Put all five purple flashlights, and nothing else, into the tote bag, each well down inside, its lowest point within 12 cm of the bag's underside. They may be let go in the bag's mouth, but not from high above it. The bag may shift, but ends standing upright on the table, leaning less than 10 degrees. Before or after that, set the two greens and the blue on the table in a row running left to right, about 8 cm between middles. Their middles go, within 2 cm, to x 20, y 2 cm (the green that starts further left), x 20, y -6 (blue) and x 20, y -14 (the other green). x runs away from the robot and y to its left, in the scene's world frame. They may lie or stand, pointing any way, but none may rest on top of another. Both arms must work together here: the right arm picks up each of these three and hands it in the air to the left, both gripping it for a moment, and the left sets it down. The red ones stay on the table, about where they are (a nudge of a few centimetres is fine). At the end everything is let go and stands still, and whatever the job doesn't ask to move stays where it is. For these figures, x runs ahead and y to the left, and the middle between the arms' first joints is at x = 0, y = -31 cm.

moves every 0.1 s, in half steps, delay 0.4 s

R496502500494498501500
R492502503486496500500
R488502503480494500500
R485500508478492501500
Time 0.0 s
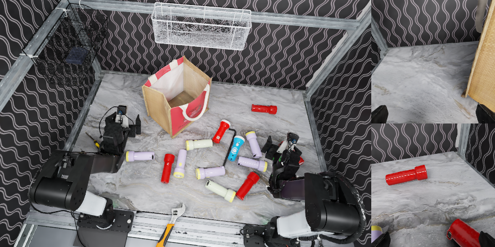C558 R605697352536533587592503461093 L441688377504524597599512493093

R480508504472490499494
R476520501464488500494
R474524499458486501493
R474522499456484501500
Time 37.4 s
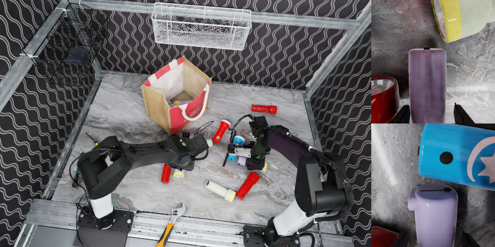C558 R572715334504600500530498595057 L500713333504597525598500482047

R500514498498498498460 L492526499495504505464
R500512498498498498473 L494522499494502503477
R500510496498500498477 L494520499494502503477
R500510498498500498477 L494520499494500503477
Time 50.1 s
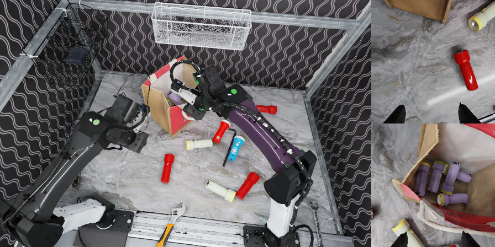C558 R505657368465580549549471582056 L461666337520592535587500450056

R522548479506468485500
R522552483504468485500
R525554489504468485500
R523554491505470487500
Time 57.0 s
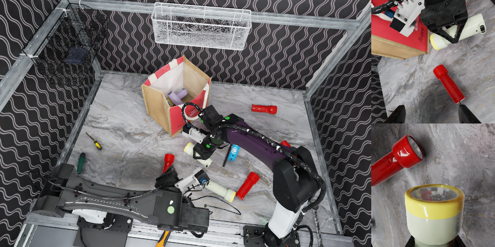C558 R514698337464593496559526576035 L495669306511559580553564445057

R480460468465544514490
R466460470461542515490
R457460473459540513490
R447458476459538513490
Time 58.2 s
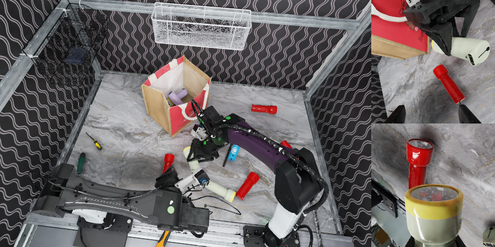C558 R508693329449583477584554506035 L495669306511559580553564445057

R471474489472520501490
R471474491474518501490
R475476491478514503490
R477476491478512503490
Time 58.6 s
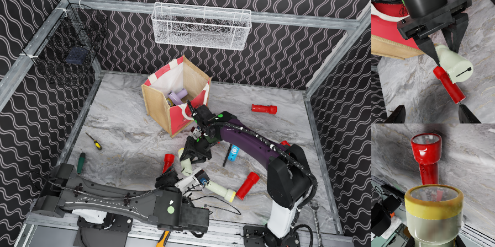C558 R502692327445578470584552483035 L495669306511559580553564445057

R479476492478512503490
R477476491478512501490
R479478490482510502490
R485478490486506504490
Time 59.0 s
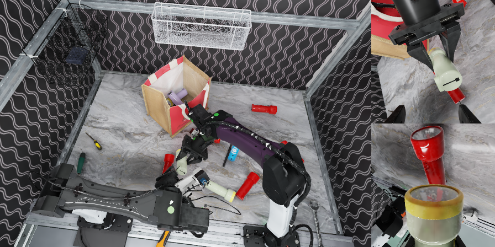C558 R499691327444575466583549471035 L495670306511560580553564445057

R491478491492504503490
R493480495495502505490
R494480497
R494480497
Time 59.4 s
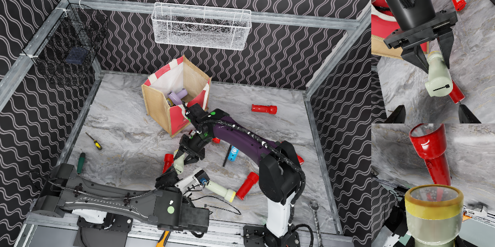C558 R496691326443573463581544462035 L495670306511560579553564445057

R494482497
R498488496
R500494496
R500496498
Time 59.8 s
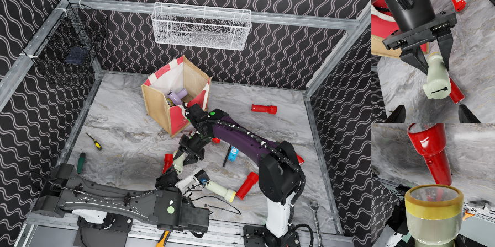C558 R496690326442572462580544460035 L495670306511560579553564445057

R500496500
hold
hold
hold
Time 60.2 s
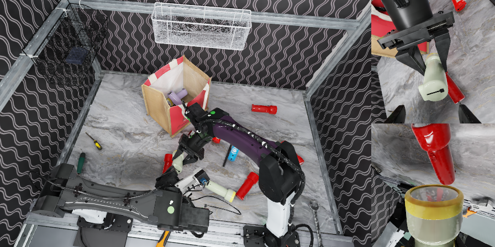C558 R495689326441571461580544459035 L495670306511560579553564445057

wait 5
L502512514
L505524528498500500500
L503524526
L498528530
L499524528
L497522527
L497518525
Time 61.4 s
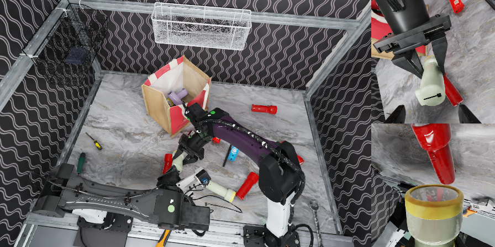C558 R495689326441570461580544459035 L496671307512560579553564444057

L498516520
L496516521
L496512519
L494512517
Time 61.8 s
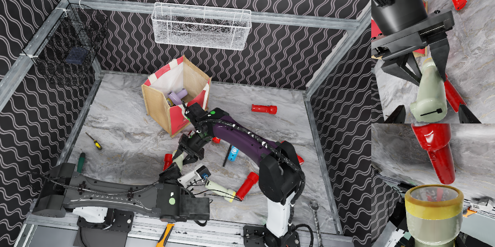C558 R495689326441570461580544459035 L497674311510560579552564444057

L494512517
L492514519
L492510515500500498460
L493506511500500496460
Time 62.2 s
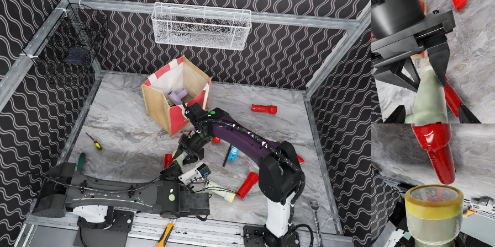C558 R495689326441570461580544459035 L497676313511560579552564444057

R498496500 L495506505498500496472
R496496500 L496508502498500496472
R496496500 L496508502498500496472
R496496500 L496508502
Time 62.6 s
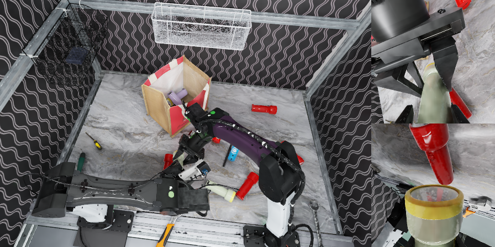C558 R496689325442571461580543459035 L497677315510560580552565445040

R496496500 L496508502
R496496498 L496508500
R498496498 L496506500
R498496498 L498506500
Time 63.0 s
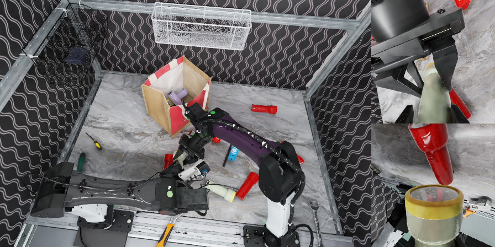C558 R496689326442571461580543459035 L497677316511559580552565444040

R498496496 L498506500
R498496496 L498506500
R498496496 L496506500
R498496496 L496504500
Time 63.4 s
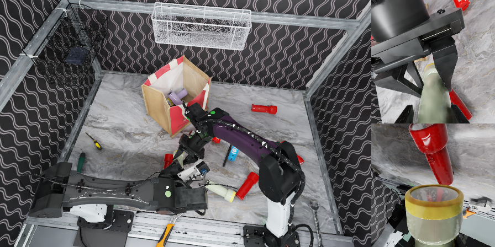C558 R496689326442572462580543459035 L497677316512559580552565444040

R498496496 L496504500
R498496496 L498504500
R500496496 L498504498
R500496496 L498504498
R500496496 L498504498
R500496496 L498504498
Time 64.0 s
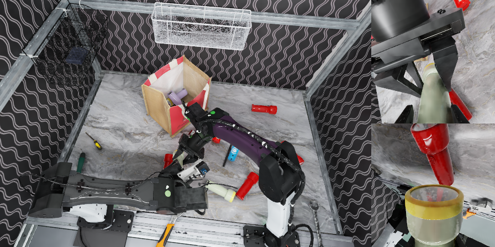C558 R495689326442572462580544459035 L497677316512559580552565444040

R500496496 L498504498
R500496496
R500496496
R500496496498500500523
R500496496498502500523
R500496498498502500519
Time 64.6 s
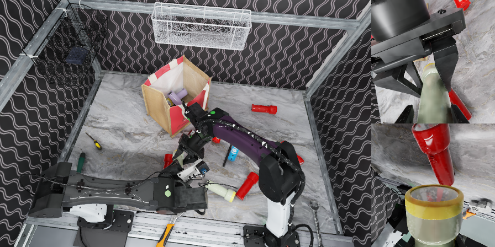C558 R495689326442572462580544460035 L497678316512559580553564444040

R509518509501504490500 L506484503506504503490
R529516523502504484500 L511478505510506501490
R546500533502504484500 L513478505510506501490
R567494542506506481500 L503466492508504501490
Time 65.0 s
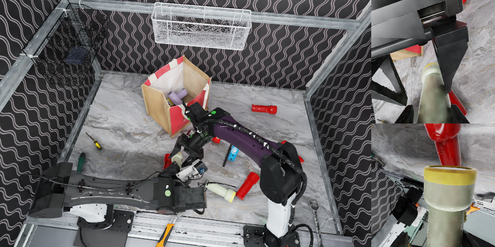C558 R494685324438567460578549460056 L495680315511563577554561442040

R586500550508508479500 L491454477508504501490
R598526545511510475500 L462462484497498506490
R601538539517510470500 L430476500485494510490
R601546535523508469500 L404488519473486513490
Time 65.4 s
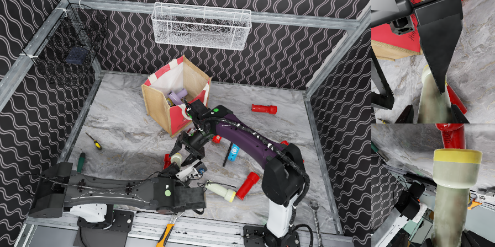C558 R495681325437566460577550461057 L495681315511564576553561442040

R604550532524508467500 L396496524467482512490
R605556538524508465500 L397512518461480515490
R604558544526510465500 L401520512457480515490
R604558546526510465500 L400524510455478513490
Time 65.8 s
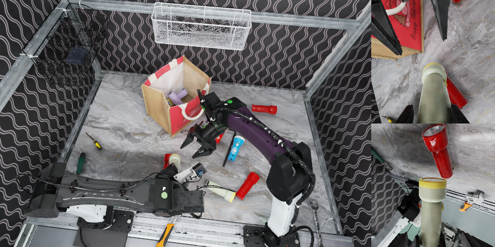C558 R506680332437570466577549459057 L492676313510566575553560440040

R604558546526510463500 L402522507455476507490
R604554546524510463500 L410518502458472501490
R606554546524510463500 L415518500457472497490
R608554546522508461500 L423516497461470492490
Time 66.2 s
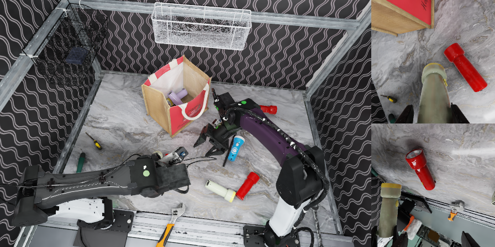C558 R517683334441577474579546459057 L479675319499576565559553439040

R610554544521508459500 L429514498463468490490
R610552544519508459500 L437510497466468486490
R612552541519508459500 L441506499470466481490
R609550540517508460500 L446504500473466477490
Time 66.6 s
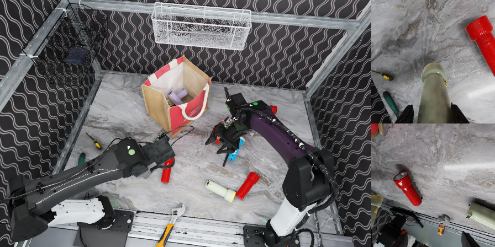C558 R531688340449584485581542459057 L462678324486588546573541445040

R609548540515508460500 L450504502477466475490
R601544537513508460500 L454504501481466472490
R596542533512508462500 L456502503483466472490
R588540526508506465500 L459504507486466469490
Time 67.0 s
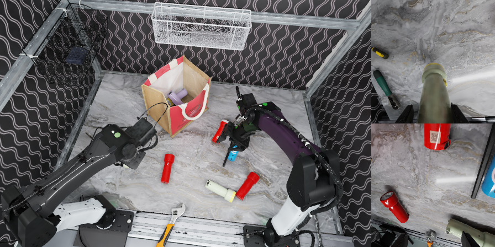C558 R543692345457590494583537459057 L449680327482594528586529459040

R583540522506506465500 L461508509488466467490
R575538519504506467500 L469520508493474471490
R568538514502506470500 L481528508495484476490
R560536511501506474500 L495530507498494480490
